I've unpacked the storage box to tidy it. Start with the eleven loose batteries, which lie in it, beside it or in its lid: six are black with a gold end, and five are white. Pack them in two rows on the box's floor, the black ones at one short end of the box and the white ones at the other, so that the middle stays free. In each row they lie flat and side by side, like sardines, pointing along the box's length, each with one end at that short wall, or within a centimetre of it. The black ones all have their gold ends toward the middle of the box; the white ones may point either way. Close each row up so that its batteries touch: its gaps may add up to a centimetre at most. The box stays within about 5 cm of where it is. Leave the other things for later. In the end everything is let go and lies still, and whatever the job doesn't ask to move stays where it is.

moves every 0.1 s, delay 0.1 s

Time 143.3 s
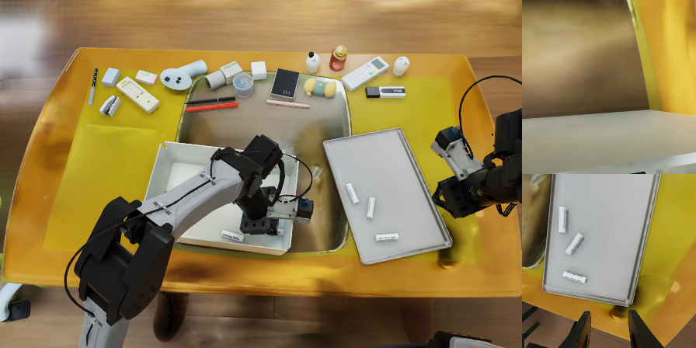C563 R589667324488596527592501539036 L510700319539590481484486402020

L494469507504501495500
L483470508501502495500
L472477507498504494500
L464483509497504493500
L472487509499503493500
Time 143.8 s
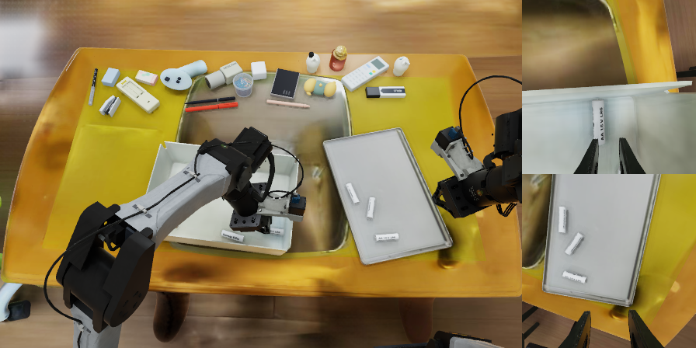C563 R589667324488596527592501539036 L504693317540588477480484403020

L475492504499504494507
L476496499498505495507
L475498499497505496500
L478498502498503496500
L483501502499503496500
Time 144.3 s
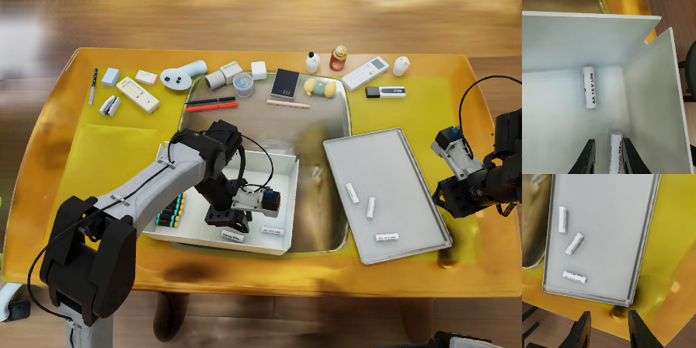C563 R589667324488596527592501539036 L494692318543585471475480405026

L486504500498502497500
L487506499497502498500
L488507499497501499500
L488509500497501499500
L487511499496501500500
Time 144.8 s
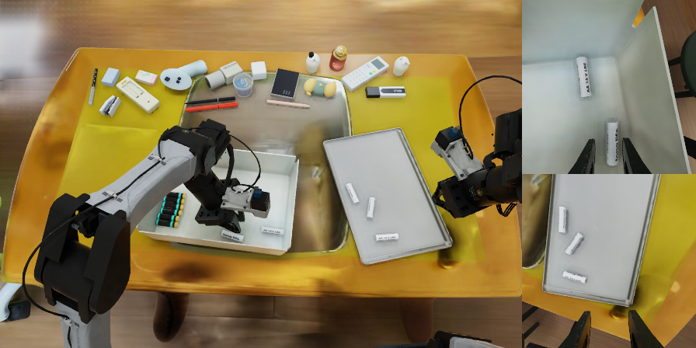C563 R589667324488596527592501539036 L490692317545584468470480407026

L487512499496500500500
L489512499496500500500
L492512499496499501500
L493511500496499501500
L494511500496498501500
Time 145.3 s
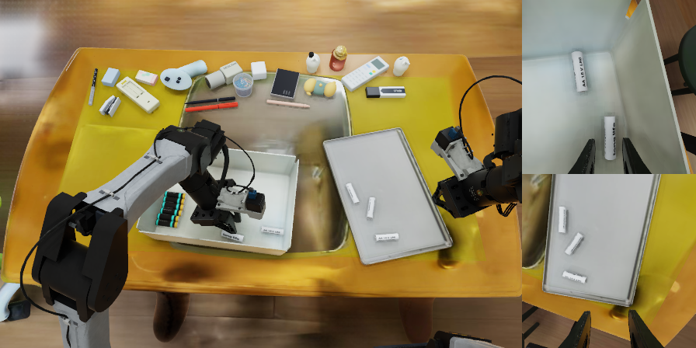C563 R589667324488596527592501539036 L488692317545583467468480407026

L494511500496498501500
L494510501497498501500
L495509500497498501500
L497505500
L499502500
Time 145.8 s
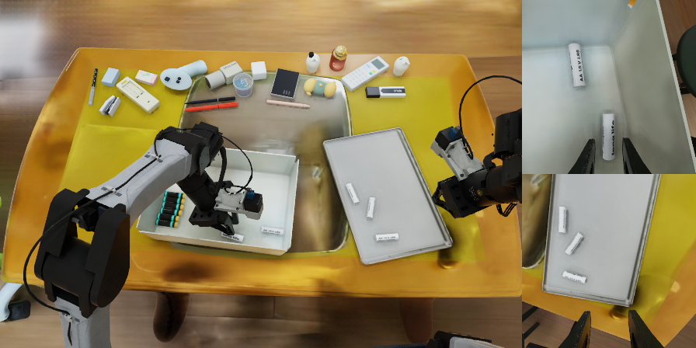C563 R589667324488596527592501539036 L487694317544582465470477408026

hold
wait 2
L500506501
L500511500
L500513500499500500500
L500512500
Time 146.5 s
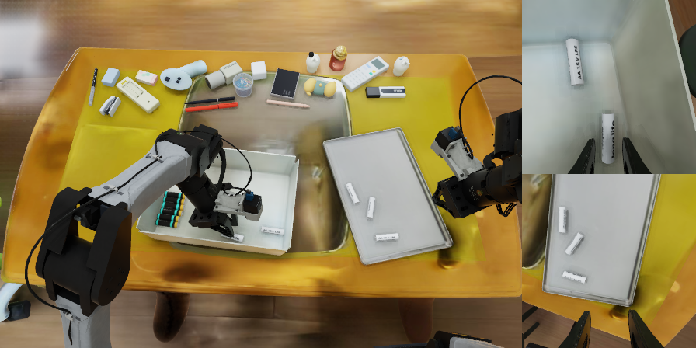C563 R589667324488596527592501539036 L487697316544582464470475408026

L500507501
L500506500500500500500
L500506500499500500500
L500508499
L499508499499501501500
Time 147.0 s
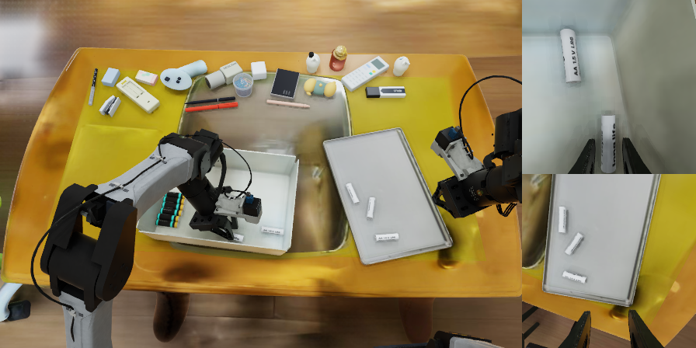C563 R589667324488596527592501539036 L486700316544581462470473408026

L500505500
L500503501
hold
hold
hold
L501500501501501500480
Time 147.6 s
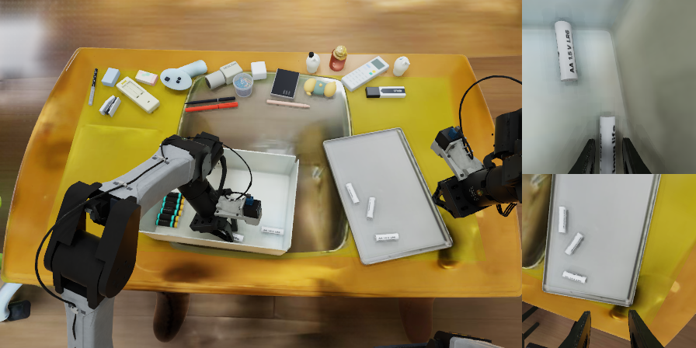C563 R589667324488596527592501539036 L486702315543581461471472409026

L500500501501500500480
L500500501501500500491
L500500501501500500494
L500500501501500500494
L500500501501500500494
L502488505505500499490
L503475508508500497490
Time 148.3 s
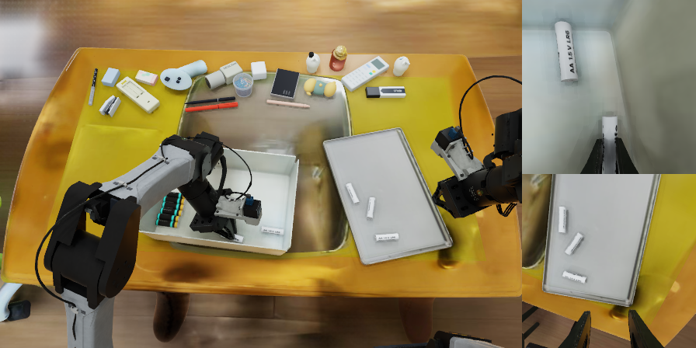C563 R589667324488596527592501539036 L486702315544581461470472409013

L514464515512498495490
L524454520514496493490
L532457526516493494490
L538463526517491495490
L540476518513490497490
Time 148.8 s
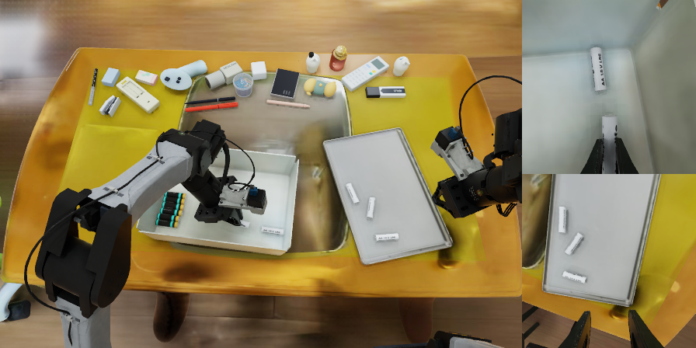C563 R589667324488596527592501539036 L491695323549584475472488405013

L537485512510488498490
L534493506507489498490
L527498499503491499490
L522499496501493499490
L515501494499495500490
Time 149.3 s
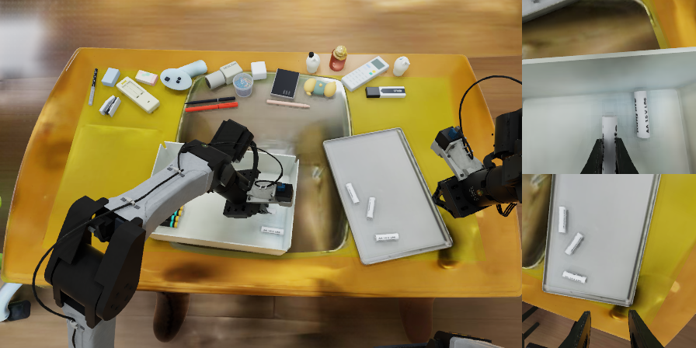C563 R589667324488596527592501539036 L505696329554584492481503402013

L509504491497497501490
L506506490497498502490
L506507491497499502490
L506508491497500502490
L505507492497500501490
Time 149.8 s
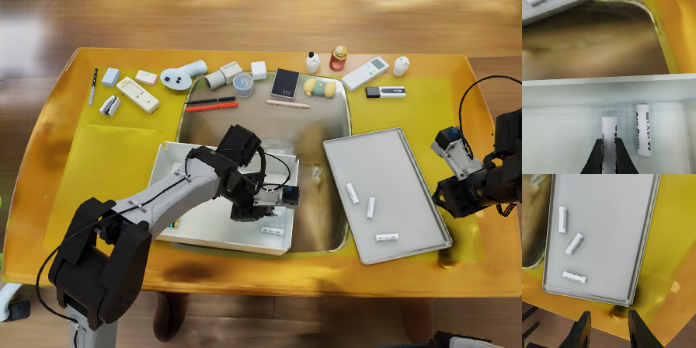C563 R589667324488596527592501539036 L508697327554584493483502402013

L504508492497500501490
L504508491497500502490
L505508490497500502490
L505506491497500502490
L504504493
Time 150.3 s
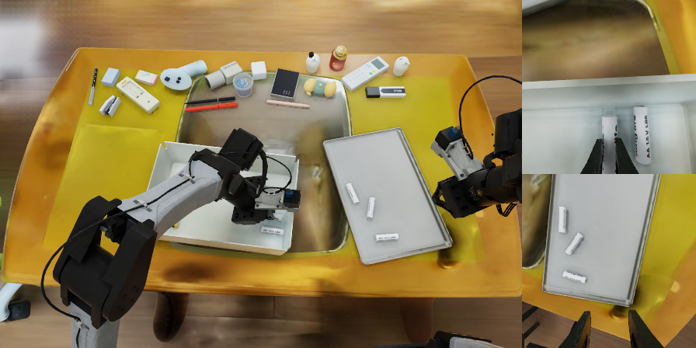C563 R589667324488596527592501539036 L508700326553585491482501402013

L503503494
L503502495
L503502495
L503502495
L502501497
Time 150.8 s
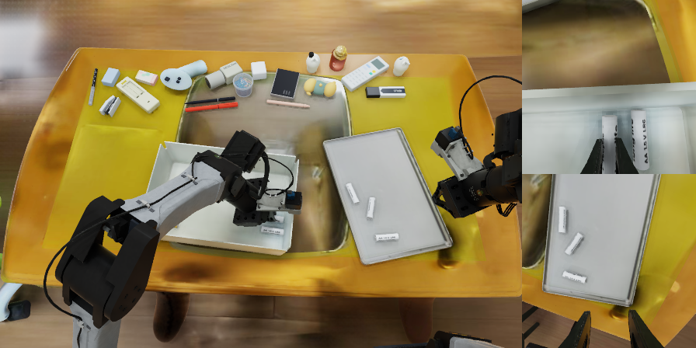C563 R589667324488596527592501539036 L509700325552585490482500402013

hold
hold
hold
hold
hold
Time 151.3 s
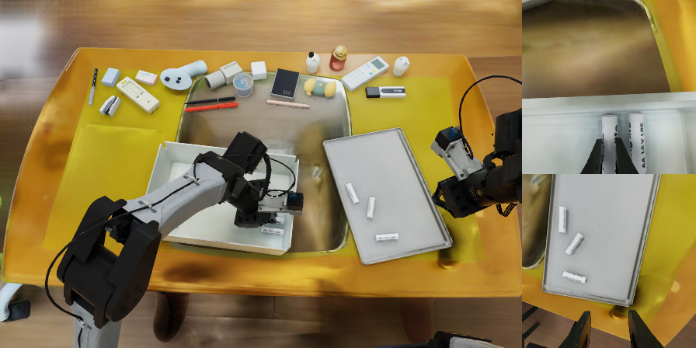C563 R589667324488596527592501539036 L509701325552585489483498402013

hold
hold
L500499501500500499514
L500499501500500499507
hold
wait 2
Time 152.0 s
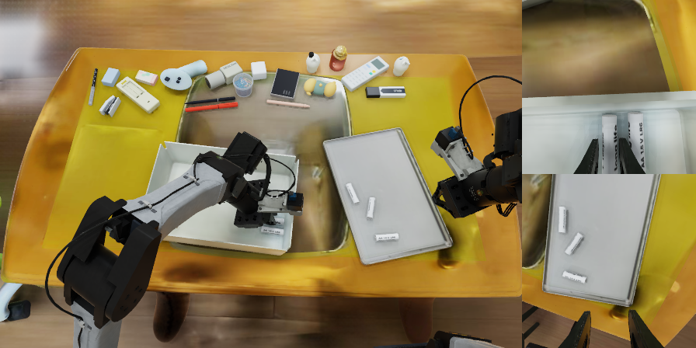C563 R589667324488596527592501539036 L509701325552585489483498402020

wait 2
L502489502503500498500
L503479504505500496500
L503473505506500496500
L504466506507500495500
L491460506507497496500
L478457506506494498500
L467460503504492500500
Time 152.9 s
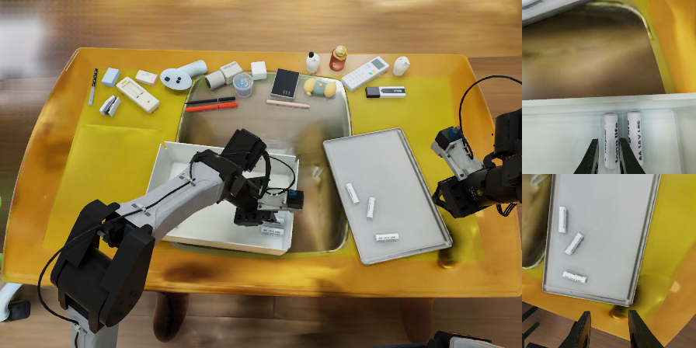C563 R589667324488596527592501539036 L509696325553584492483501401020

L460468503503490502500
L458475501503489503516
L457478498503489504516
L456478498503489504508
L456478498503489504500
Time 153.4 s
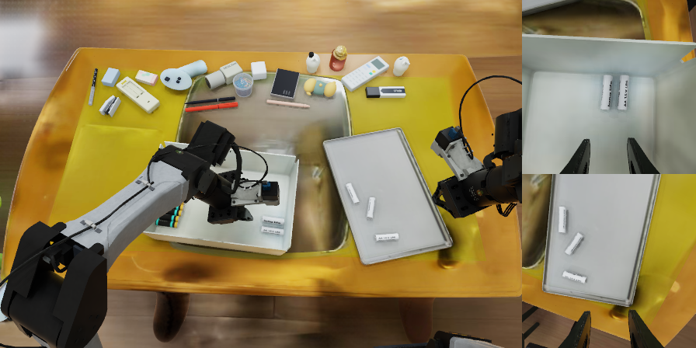C563 R589667324488596527592501539036 L495686324552585498494502400035

L456480498503489504500
L456482497503489504500
R499500501499501499500 L456483497503488505500
R499500502 L456483496503488505500
R497501505498505497500 L456484496502489505500
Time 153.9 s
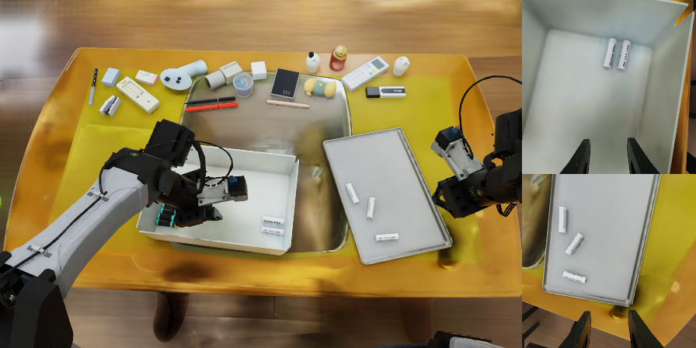C563 R589667324488596527592501538036 L477680322547588506510502400035

R495502508497508496500 L455485496502489505500
R492504511495511495500 L455486496502489506500
R493504513495513495500 L455486494503489506500
R491507513494514495500 L456486494503490506500
R490510511493515495500 L455487494503490506500
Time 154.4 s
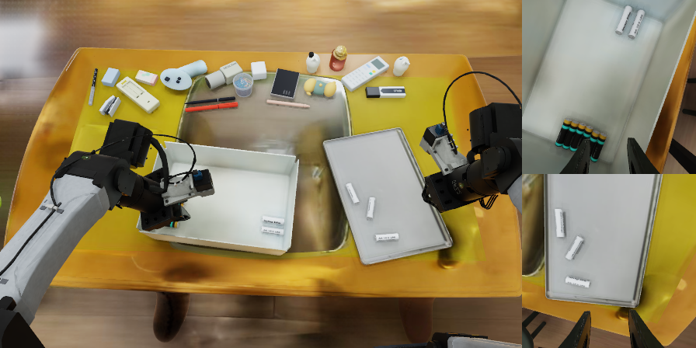C563 R585670326493598521595500532036 L462675321542590511524501403035

R489512510493516496500 L456486495503491506540
R488514511493516497500 L457484496503491506540
R487514511494516497500 L458482498504492506536
R486515511493515497500 L459478501506492506518
R483516511493516498500 L456476502507492506509
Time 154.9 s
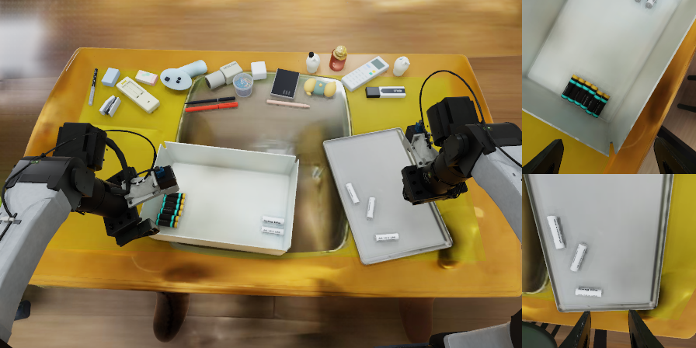C563 R578677329499600510599500516036 L446672318536592514539499408087

R481519512492517500500 L454475501506492507500
R479520512492518501500 L453477499505492507500
R479520511492518502500 L456482499504493507500
R480519509493518502500 L460486499503494506500
R482516508495516503500 L465489499502496506500
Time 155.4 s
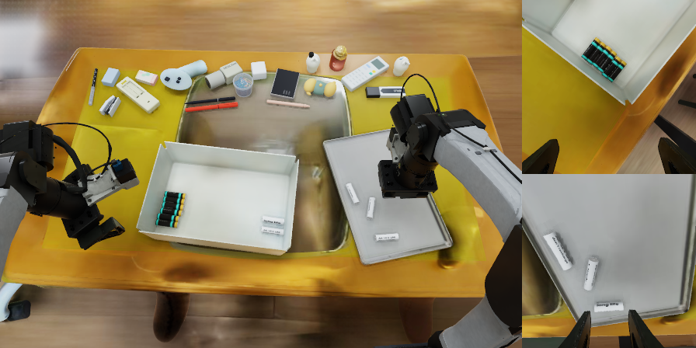C563 R571686332500600498600500497036 L429668317530594518552500414091

R484512507496514503500 L471492500501497505500
R487510505497511502500 L478495499500498504500
R490510503497509502500 L483498498500499504500
R492510501498507502500 L486497498500499504500
R493510501498506502500 L487497498500499503500
